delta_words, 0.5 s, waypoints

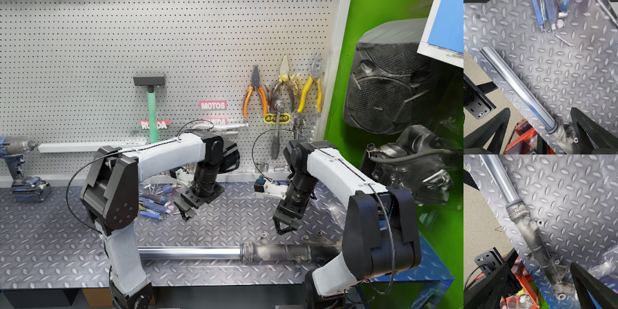R 143 564 576, -21 97 14, 41 -4 91, 92. L -108 557 612, -24 95 18, 60 0 80, 92. Camera 715, -1 52 85, 100 1 0

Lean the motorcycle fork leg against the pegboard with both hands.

R left 15 down 73 near 11 tipnear 4 ccw 25 tipright 2 L right 26 down 69 near 6 tipnear 3 ccw 21 tipright 3
